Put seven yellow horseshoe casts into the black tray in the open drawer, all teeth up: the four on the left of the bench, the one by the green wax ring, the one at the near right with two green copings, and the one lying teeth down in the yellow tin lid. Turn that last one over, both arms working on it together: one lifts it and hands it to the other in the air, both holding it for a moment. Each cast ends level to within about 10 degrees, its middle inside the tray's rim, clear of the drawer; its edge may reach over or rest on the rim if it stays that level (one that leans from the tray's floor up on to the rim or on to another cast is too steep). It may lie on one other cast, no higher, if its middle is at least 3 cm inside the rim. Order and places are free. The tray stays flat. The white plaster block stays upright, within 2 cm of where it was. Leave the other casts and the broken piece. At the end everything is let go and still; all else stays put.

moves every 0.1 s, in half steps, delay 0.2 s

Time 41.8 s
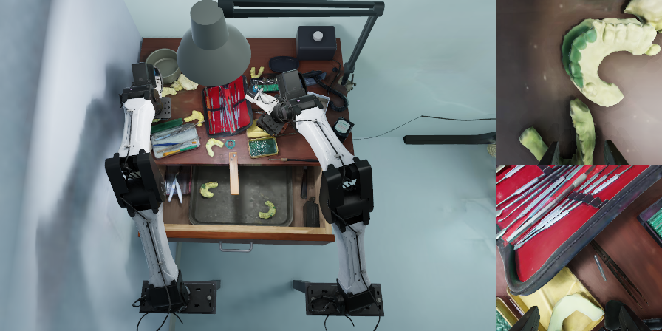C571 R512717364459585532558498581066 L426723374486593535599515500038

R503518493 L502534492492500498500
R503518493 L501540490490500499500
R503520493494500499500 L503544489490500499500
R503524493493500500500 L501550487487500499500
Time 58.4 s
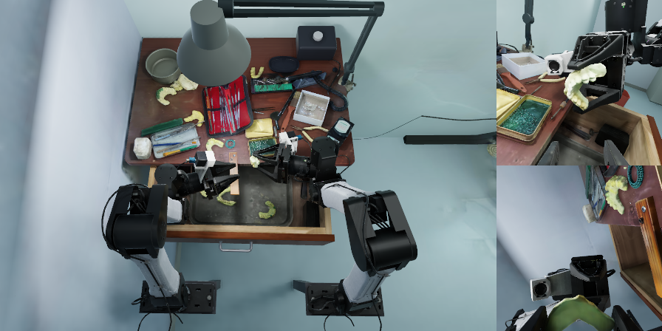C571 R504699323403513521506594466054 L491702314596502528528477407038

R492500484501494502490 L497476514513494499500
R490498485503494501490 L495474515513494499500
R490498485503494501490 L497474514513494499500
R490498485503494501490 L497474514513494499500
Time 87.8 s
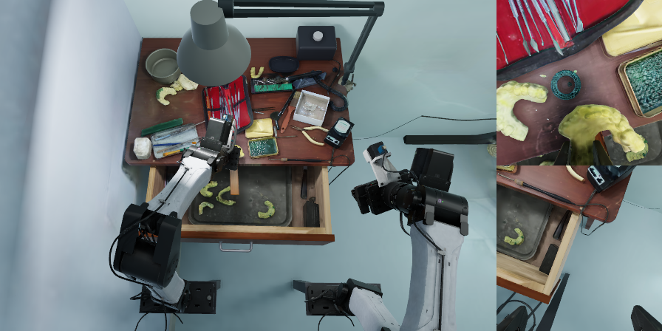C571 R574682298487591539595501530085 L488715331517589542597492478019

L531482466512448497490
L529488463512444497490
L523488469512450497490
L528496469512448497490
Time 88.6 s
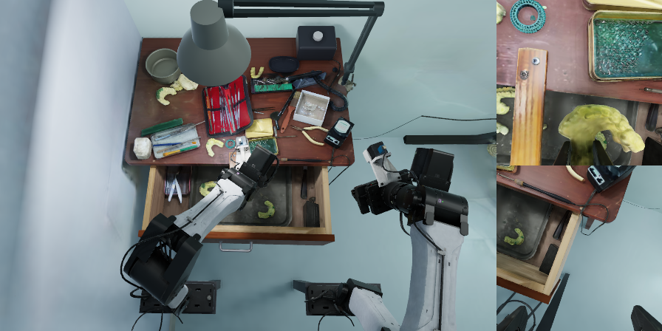C571 R574682298487591539595501530085 L504719316504589546598489514019

L514536484507450503490
L526532493510450501490
L532528506515448498490
L530524510515452498490
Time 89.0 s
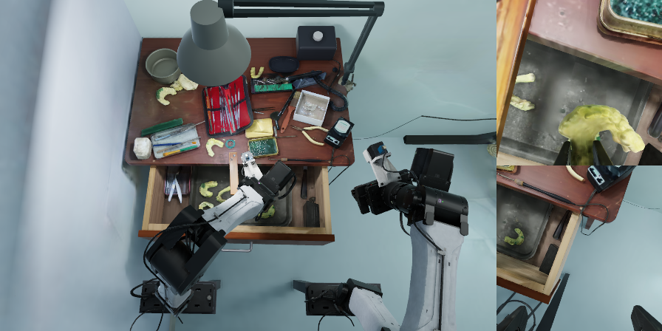C571 R574682298487591539595501530085 L508730310493591541594492534019

L530536507513452499490
L527542509513450499490
L525536513514454500490
L526542512513454501490
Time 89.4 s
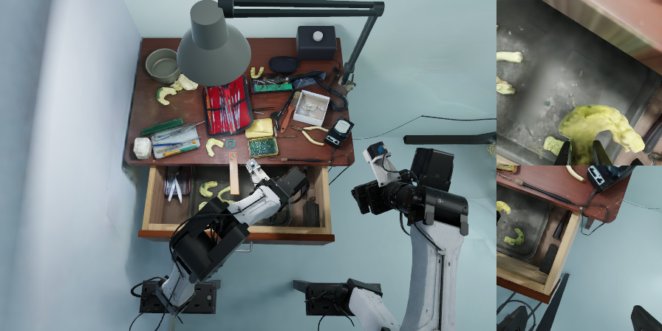C571 R574682298487591539595501530085 L515738310487591540585489552019

L527546514511452503490
L522536517511460503490
L515538512511462503490
L504532507509466504490
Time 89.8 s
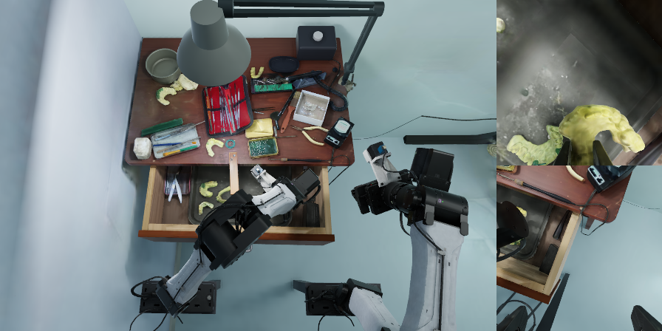C571 R574682298487591539595501530085 L522749312482591537573487567019

L508528509510468505490
L504524510509476506490
L497518507507482507490
L492514505508486509490
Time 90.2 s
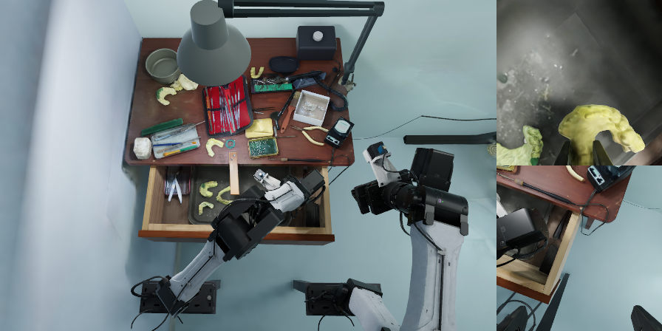C571 R574682298487591539595501530085 L525756313479591535562485577019

L492510505508488509490
L493508507508490509490
L493506507508494509490
L493504507508496509490
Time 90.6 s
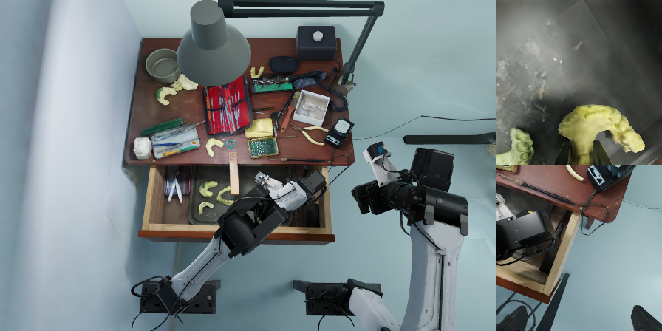C571 R574682298487591539595501530085 L525760313477591533558485580019

L491506508508496509490
L492502510508496509490
L494498509509498506490
L493496507507498507490
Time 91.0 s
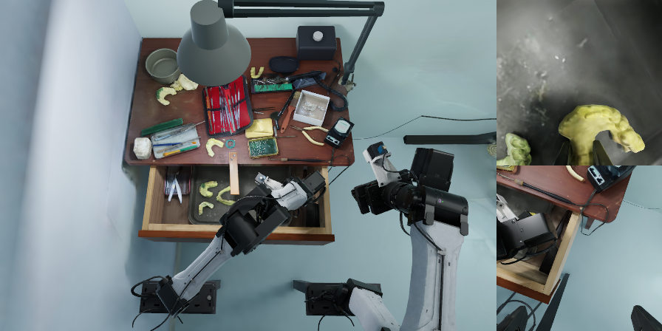C571 R574682298487591539595501530085 L525762313476591533558486580019

L490496506507498507490
L490496506507498507490
L490496506507498507490
L490496506507498507490
L492496505507498507490
L490496506507498507490
L493496504506498506490
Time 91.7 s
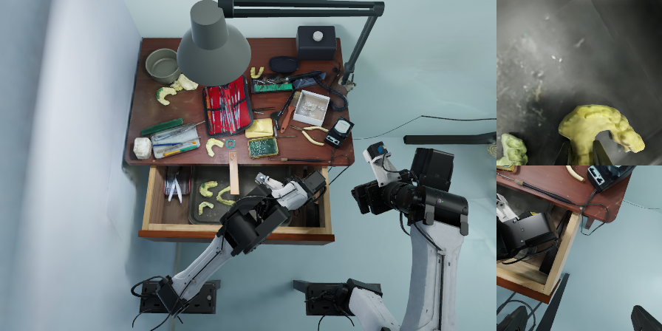C571 R574682298487591539595501530085 L525762314476591534558485580019

L495496503506498506490
L495496503505498504490
L495496503505498504490
L497496502
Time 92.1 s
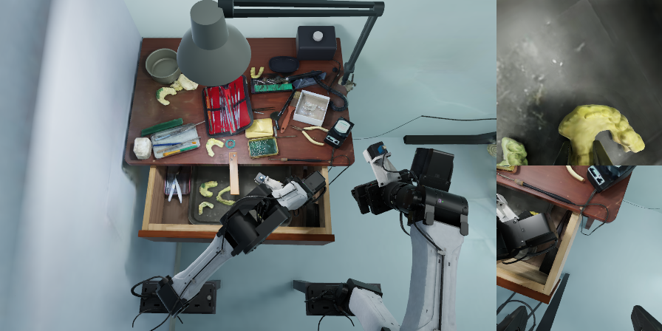C571 R574682298487591539595501530085 L525762314475590534557485581019

L497496502
L497496502
L497496502
L497496502
L497496502
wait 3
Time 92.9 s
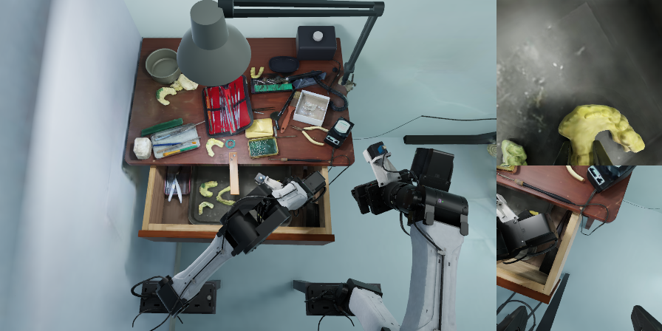C571 R574682298487591539595501530085 L524762314474590536557484581019

hold
L498502497498500501518
L497506495498500501518
L498506497497500499516
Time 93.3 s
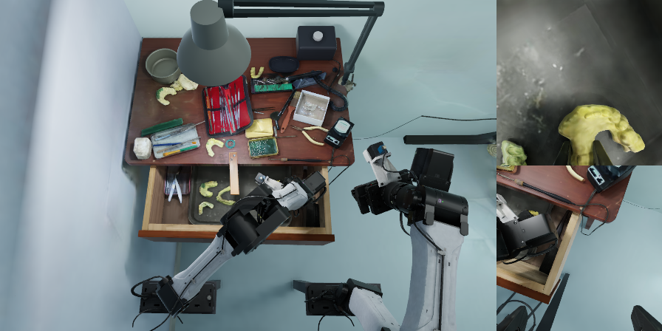C571 R574682298487591539595501530085 L524761314474589536557484581020

L498506497
L497488495
L495470492499500498500
L486442492500502500509
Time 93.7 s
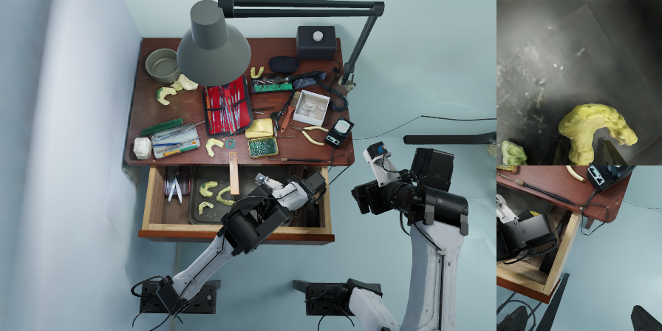C571 R574682298487591539595501530085 L524762314473589536557485581036

L477414493500504500509
L464376503503506501505
L453354515506508501500
L434350523503512505500
L418356528501514509500
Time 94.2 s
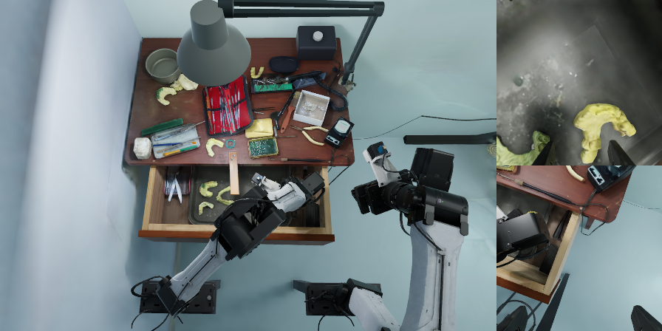C571 R574682298487591539595501530085 L520750312473589537558485580045

L407368537499516510500
L406376542499518513500
L413398545497518511500
L420418546497518511500
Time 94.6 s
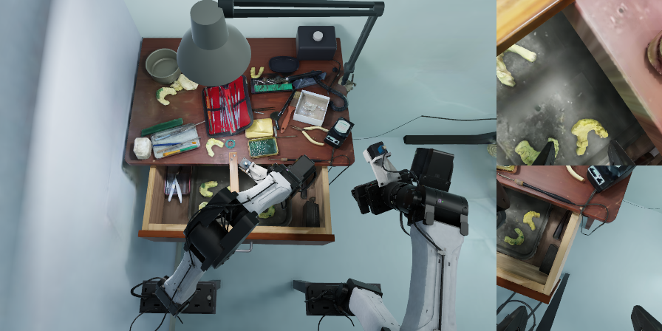C571 R574682298487591539595501530085 L508729319472588539561484578045

L428432543498518508500
L450448534499516506500
L453450541502516503500
L449452551502516503500
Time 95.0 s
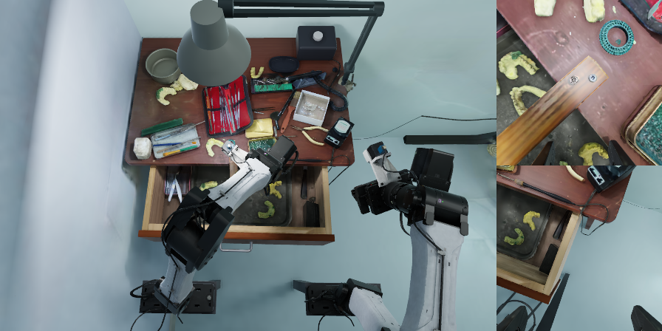C571 R574682298487591539595501530085 L496721326469587539565489575045

L442448562504514502500
L456448558507512500500
L458450562509514499500
L458456564509514499500
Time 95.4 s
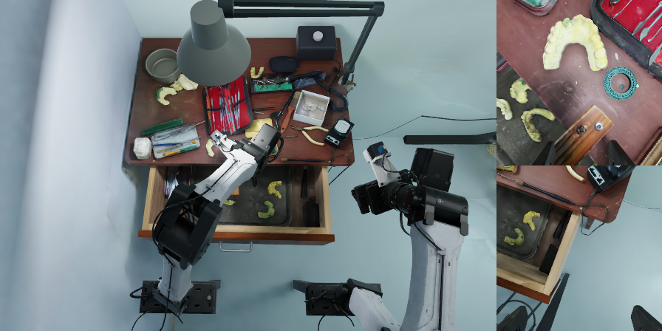C571 R574682298487591539595501530085 L486719333467587537567494574045

L450458574509514499500
L459462566510512496500
L458472564508514497500
L458482564506516499500
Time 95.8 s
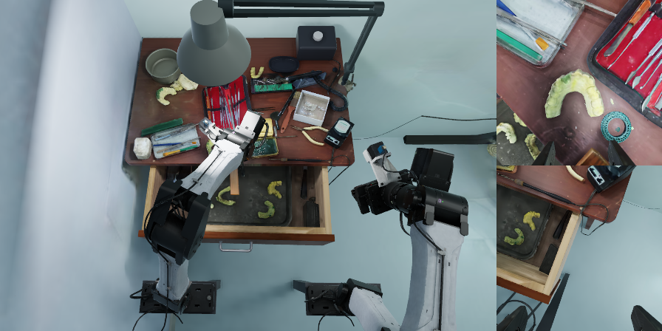C571 R574682298487591539595501530085 L478715341466585540569494572045

L454484574506516499500
L463488566505514497500
L460490565505514497500
L459490566503516498500
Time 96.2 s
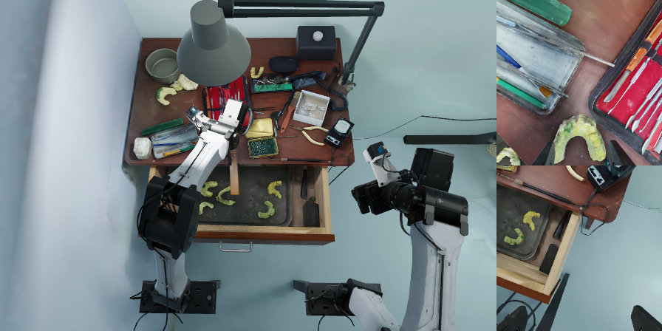C571 R574682298487591539595501530085 L469714348465584541572496570045

L454488576506516499500
L462488564506514499500
L459490563506514499500
L457490567506516499500
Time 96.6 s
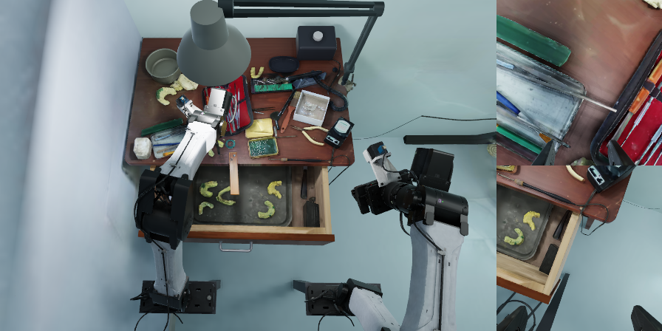C571 R574682298487591539595501530085 L461714356465584542574497568045

L450488579508518497500
L458488564508514497500
L455488564509514499500
L455486568511516498500
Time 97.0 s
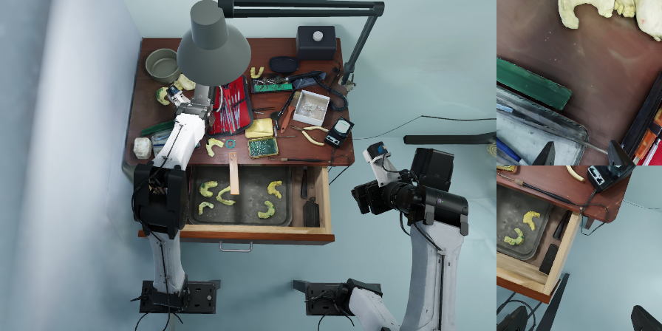C571 R574682298487591539595501530085 L452715364465583543576499565045

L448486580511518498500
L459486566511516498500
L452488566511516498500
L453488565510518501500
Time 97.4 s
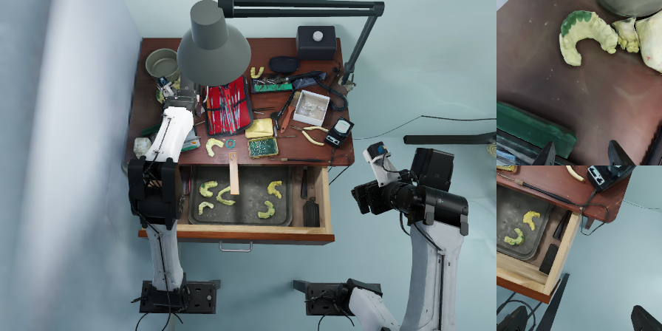C571 R574682298487591539595501530085 L444715372465582545578499563045

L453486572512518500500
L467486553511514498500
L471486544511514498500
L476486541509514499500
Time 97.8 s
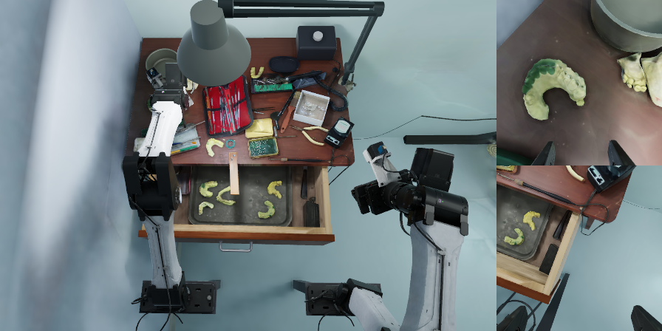C571 R574682298487591539595501530085 L436715379465581547580499560045

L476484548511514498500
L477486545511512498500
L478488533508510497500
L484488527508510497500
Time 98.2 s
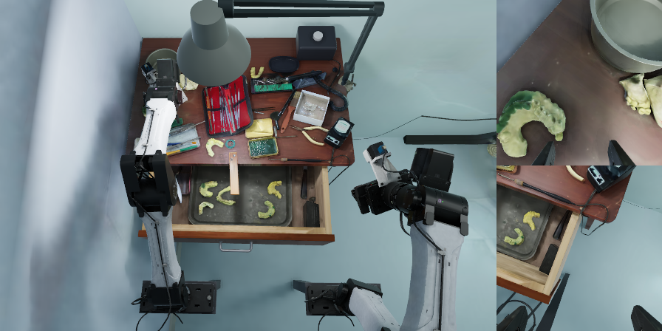C571 R574682298487591539595501530085 L432715383466580550582499557045

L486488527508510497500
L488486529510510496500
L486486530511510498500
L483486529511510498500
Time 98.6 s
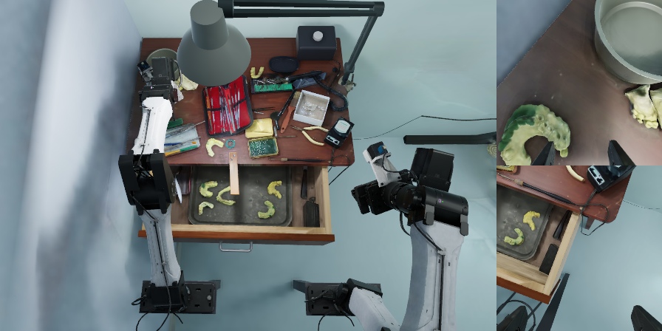C571 R574682298487591539595501530085 L430715385466580550583500556045

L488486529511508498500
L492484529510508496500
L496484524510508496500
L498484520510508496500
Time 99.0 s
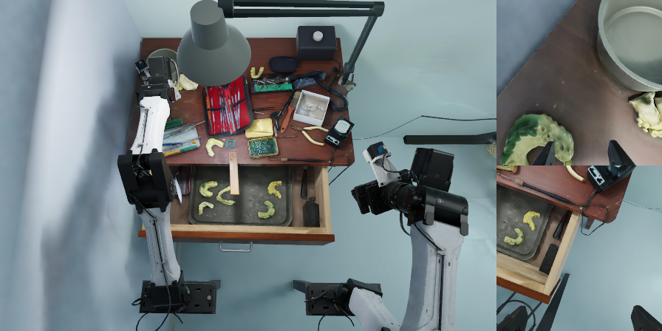C571 R574682298487591539595501530085 L428716386466579551583500556045

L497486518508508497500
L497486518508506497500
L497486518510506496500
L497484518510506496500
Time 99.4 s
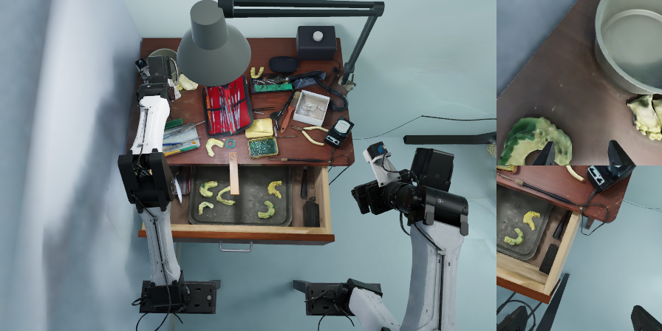C571 R574682298487591539595501530085 L428716387467580551584500555045

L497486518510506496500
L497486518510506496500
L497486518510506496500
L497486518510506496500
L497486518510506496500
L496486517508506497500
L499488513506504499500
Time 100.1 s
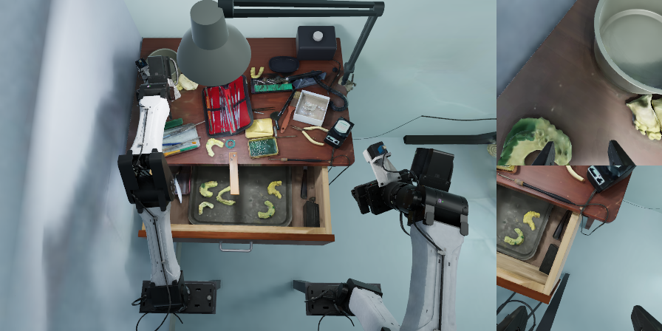C571 R574682298487591539595501530085 L428716387468579552584499554045

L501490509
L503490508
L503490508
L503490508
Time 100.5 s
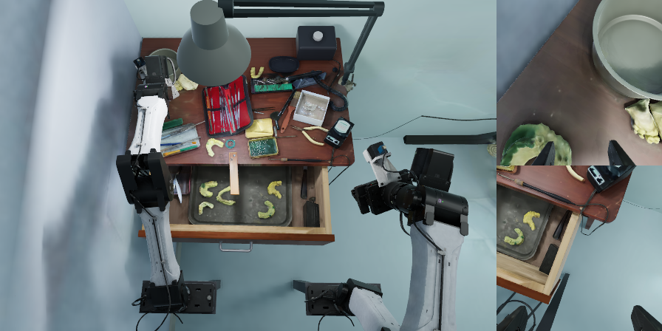C571 R574682298487591539595501530085 L427715388469579553585498553045

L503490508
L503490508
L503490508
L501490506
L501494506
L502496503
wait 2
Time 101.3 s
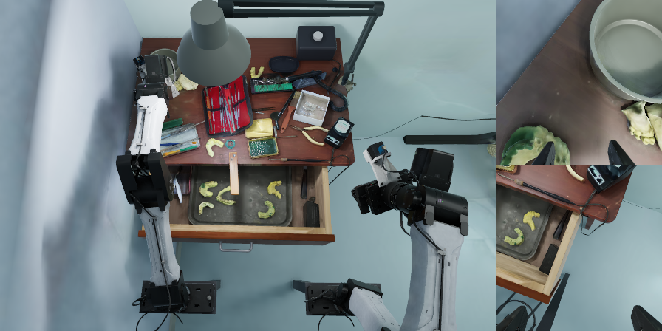C571 R574682298487591539595501530085 L427714389469578554585497553045

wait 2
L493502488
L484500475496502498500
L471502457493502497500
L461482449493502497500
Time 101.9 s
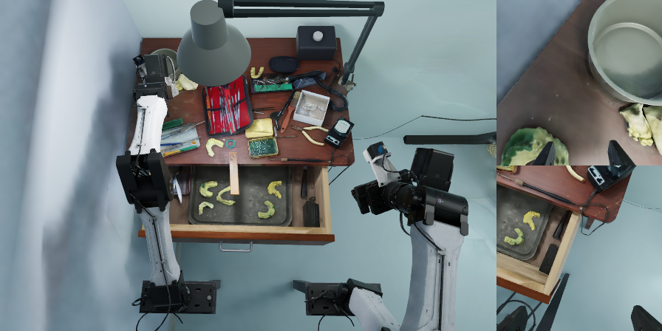C571 R574682298487591539595501530085 L427716388470579554585497552045

L460464452498502497500
L467464459499502498500
L480462468501504497500
L489460474
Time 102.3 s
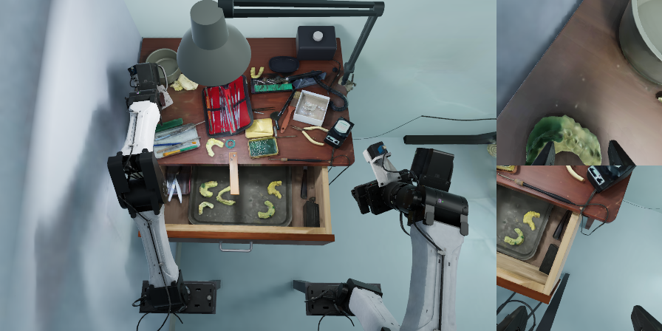C571 R574682298487591539595501530085 L421719381471583549585499553045

L491458478504504500500
L490458480
L488460481
L487462482504502500500
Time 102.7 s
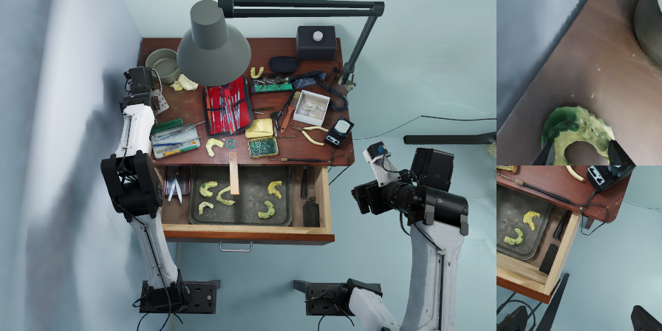C571 R574682298487591539595501530085 L419719378473584548586499551045

L487464480
L484466479
L488466481
L493468485
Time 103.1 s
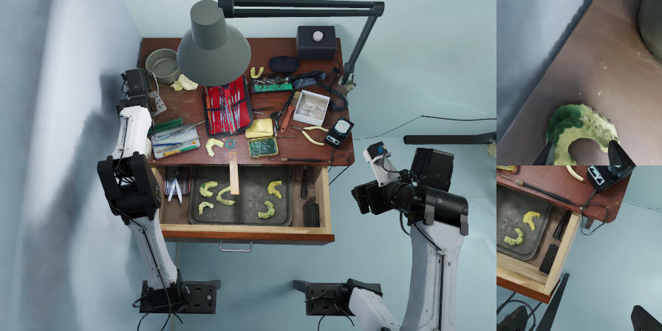C571 R574682298487591539595501530085 L418718376474584548587498550045

L498468489
L499468491
L499468491
L499468491
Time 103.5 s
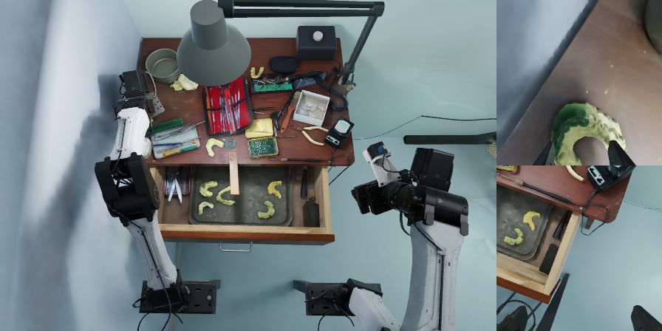C571 R574682298487591539595501530085 L417718375474584548587498550045

L499468491
L499468491
L499468494
L498474497
L498490497
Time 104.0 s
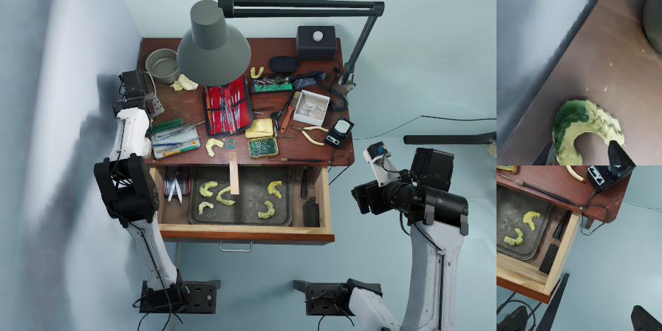C571 R574682298487591539595501530085 L417716375474583550587497550045

L500504496
L500508496
L500508496
L500508496
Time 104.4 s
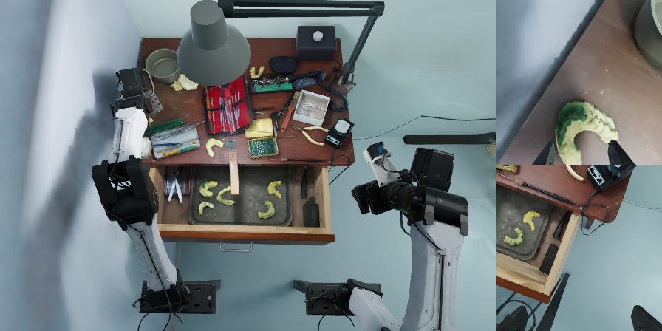C571 R574682298487591539595501530085 L417714375474582551587497550045

L500508496
L500506496
L500506496
L500506496
L500506496
L500506496
L499504498
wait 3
L494526490493498497500
L491550482486498497500
L493550481486498497500
L494566475481496496500
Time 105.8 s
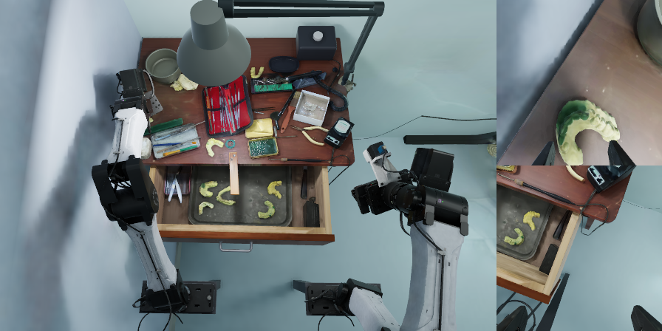C571 R574682298487591539595501530085 L416714374474583550586497550045

L496578472480496494500
L498586471477496493500
L499588472477496493500
L501586476480498494500
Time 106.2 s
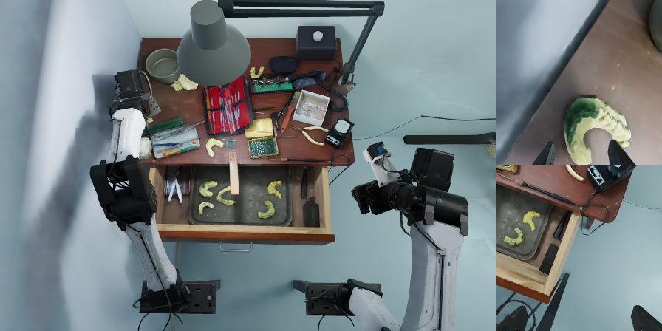C571 R574682298487591539595501530085 L415716372474584547586498551045

L503578479482498495500
L504566483485498495500
L504566483486498497500
L504568483483498496500
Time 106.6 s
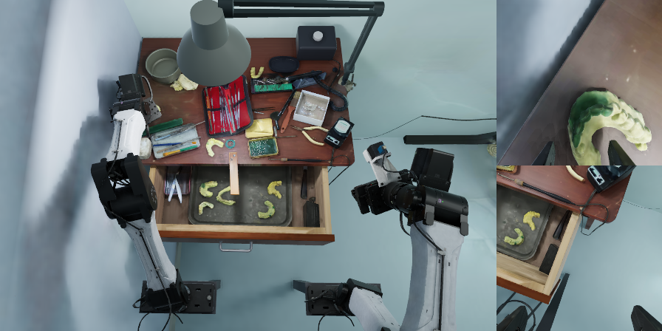C571 R574682298487591539595501530085 L415721371475587543586499552045

L504570481483498496500
L505570482483498496500
L504562483486498497500
L503558486486498497500
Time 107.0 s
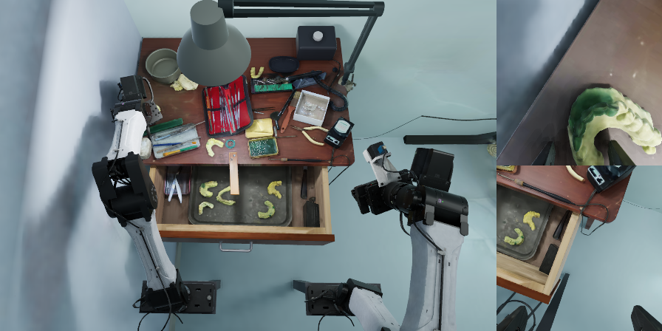C571 R574682298487591539595501530085 L415724370475588541586500552045

L503556486486498497500
L503556486486498497460
L503556486488498496460
L504558483486498497476
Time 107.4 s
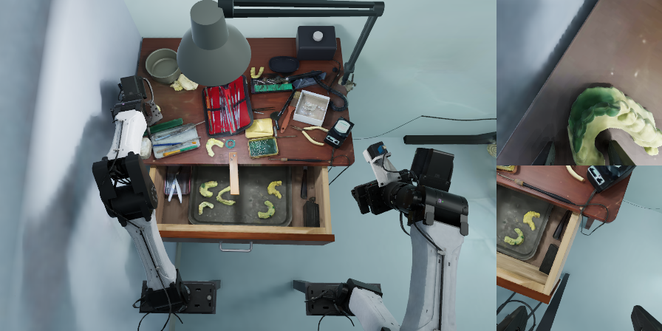C571 R574682298487591539595501530085 L415724370475588541586500551024

L505564478483498496479
L505564478483498496480
L505564478483498496480
L507564477483498496490
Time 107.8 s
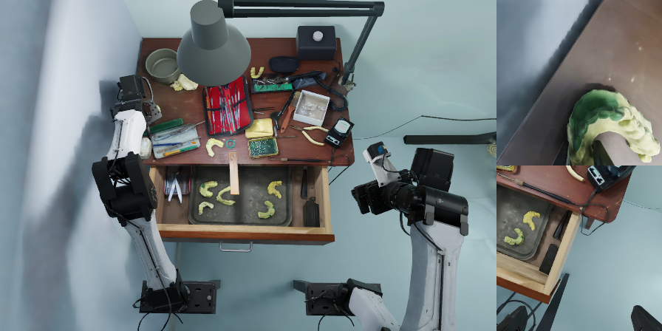C571 R574682298487591539595501530085 L415723371475587543586499552021

L507564477483498496490
L505564478483498496490
L507564477483498496490
L507564477483498496490
L507564477483498496490
L507564477483498496490
L507564477483498496490
L505564478483498496490
L506562475482500497490
L505560473482500497490
L506560468480500498490
L506560468480500498490
